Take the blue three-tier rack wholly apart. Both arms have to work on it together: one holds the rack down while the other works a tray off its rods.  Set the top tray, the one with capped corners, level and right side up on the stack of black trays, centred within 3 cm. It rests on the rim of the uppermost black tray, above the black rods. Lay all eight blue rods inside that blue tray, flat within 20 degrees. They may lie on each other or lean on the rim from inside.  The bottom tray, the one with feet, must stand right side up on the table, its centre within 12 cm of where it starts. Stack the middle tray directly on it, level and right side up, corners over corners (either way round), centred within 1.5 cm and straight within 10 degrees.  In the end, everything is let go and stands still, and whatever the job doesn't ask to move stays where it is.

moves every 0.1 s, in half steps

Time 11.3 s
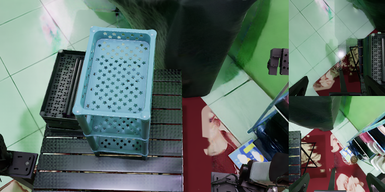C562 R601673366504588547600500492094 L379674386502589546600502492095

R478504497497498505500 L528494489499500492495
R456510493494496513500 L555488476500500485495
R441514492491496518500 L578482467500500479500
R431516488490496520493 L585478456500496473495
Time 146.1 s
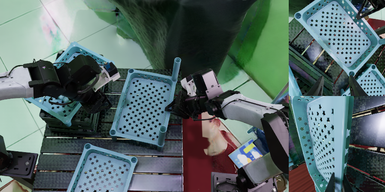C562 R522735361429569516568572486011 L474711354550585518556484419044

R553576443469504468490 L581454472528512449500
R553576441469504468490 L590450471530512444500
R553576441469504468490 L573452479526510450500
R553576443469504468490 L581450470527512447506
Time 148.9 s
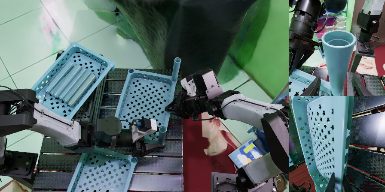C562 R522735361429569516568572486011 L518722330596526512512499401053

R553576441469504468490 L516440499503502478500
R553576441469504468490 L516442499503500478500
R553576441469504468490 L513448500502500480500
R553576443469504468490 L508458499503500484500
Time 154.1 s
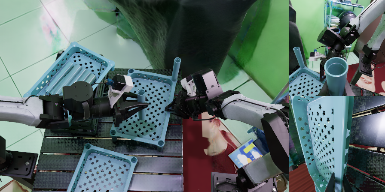C562 R522735361429569516568572486011 L503687344595519524527487404019

R553576441469504468490 L426538532472486543490
R553576443469504468490 L438530524476490537490
R553576441468504466490 L433518528476488535490
R553576443469504468490 L427522528472488538490
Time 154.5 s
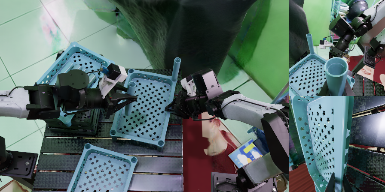C562 R522735361429569516568572486011 L496689350590534527534483407019

R553576443469504468490 L435526521476490535490
R553576443468504466490 L428526523474488538490
R553576441469504468490 L421530521471488541490
R553576443469504468490 L432526516475490533490
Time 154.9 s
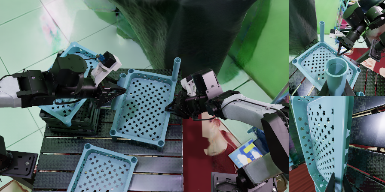C562 R522735361429569516568572486011 L486690358580552529545480413019

R553576443469504468490 L424526518474490536490
R553576443469504468490 L417530516470490539490
R553576443468504466490 L431524514477490533490
R553576441469504468490 L427530515474490536490
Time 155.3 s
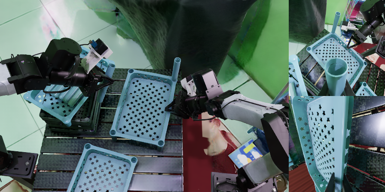C562 R522735361429569516568572486011 L477690363571564529553478418019

R553576443469504468490 L422546512470490543490
R553576441469504468490 L432542511474492538490
R553576443468504466490 L426546513473492540490
R553576443468504466490 L420548511470492543490
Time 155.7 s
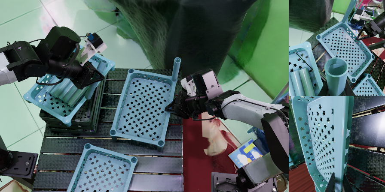C562 R522735361429569516568572486011 L468693369558577525562478424019

R553576443469504468490 L432540509474494536490
R553576443469504468490 L425542509472492538490
R553576441469504468490 L418544505469492541490
R553576441469504468490 L432534503476494535490
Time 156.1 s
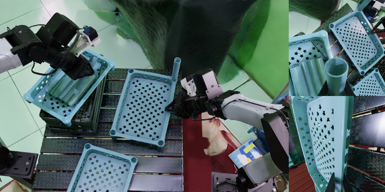C562 R522735361429569516568572486011 L459696375545587521570481431019

R553576441469504468490 L425536507472492538490
R553576443468504466490 L416538506470492543490
R553576443469504468490 L428532504474492538490
R553576443469504468490 L418536505471490541490
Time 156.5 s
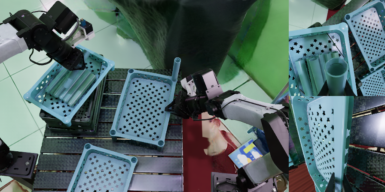C562 R522735361429569516568572486011 L452699381533593515575484436019

R553576443469504468490 L411538503468490544490
R553576441468504466490 L423528502474492538490
R553576441469504468490 L422538500471490541490
R553576443469504468490 L425542490470492543490
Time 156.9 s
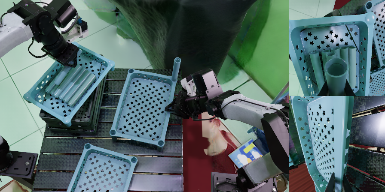C562 R522735361429569516568572486011 L443703386518598506581489443019

R553576443469504468490 L434536492472492538490
R553576441469504468490 L445544486476492535490
R553576443469504468490 L456542474478494530490
R553576443468504466490 L468538472481496527490
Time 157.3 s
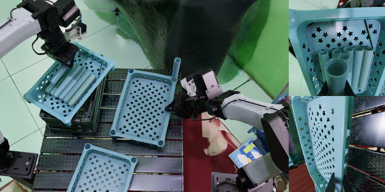C562 R522735361429569516568572486011 L439709388507600500584494446019

R553576443469504468490 L472538473483496524490
R553576441469504468490 L474536471482494523490
R553576443469504468490 L474534471484494522490
R553576443469504468490 L474534471483494520490
